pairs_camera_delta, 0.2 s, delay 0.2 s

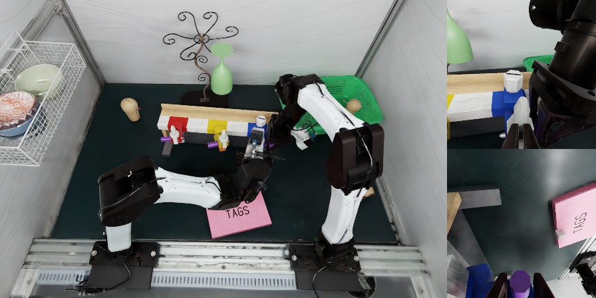R 151 -13 851, -34 63 69, -9 71 -69, 28. L 110 -17 789, 28 -72 64, 96 19 -21, 7. Camera 861, 0 -54 -84

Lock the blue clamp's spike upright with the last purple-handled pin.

R: position x=+6 y=-6 z=-8 rotation rx=+0.2 ry=+0.3 rz=-0.6 grip=+1 | L: position x=+0 y=+0 z=+0 grip=+1
